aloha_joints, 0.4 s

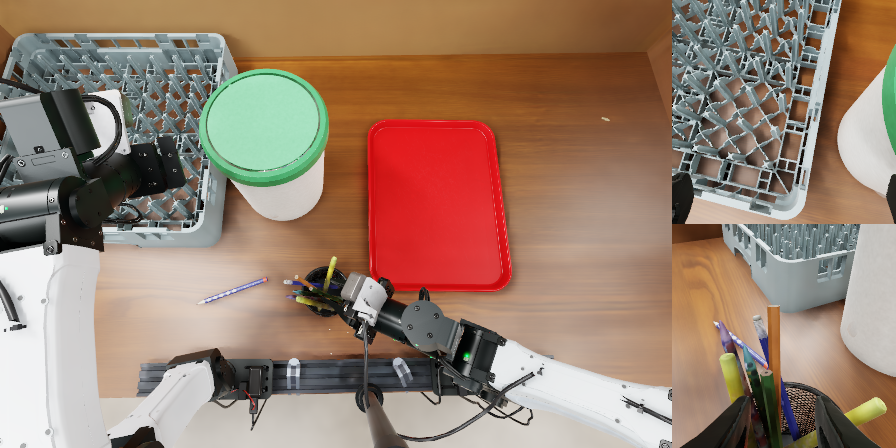R joints 63 57 10 28 1 -1, 144 34 155, 43 85 -32, 89 -45 0, 33. L joints 12 72 78 -56 -1 2, 323 313 297, 63 13 -77, 19 -98 -1, 94. Camera 63 30 785, 31 0 -95, -2 -100 0
[0.214, 1.255, 1.359, -0.986, -0.020, 0.042, 1.00, 1.092, 0.994, 0.180, 0.497, 0.014, -0.014, 0.35]

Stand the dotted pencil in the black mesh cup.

[0.214, 1.255, 1.359, -0.986, -0.020, 0.042, 1.00, 1.218, 0.874, 0.502, -0.031, 0.090, -0.070, 0.36]
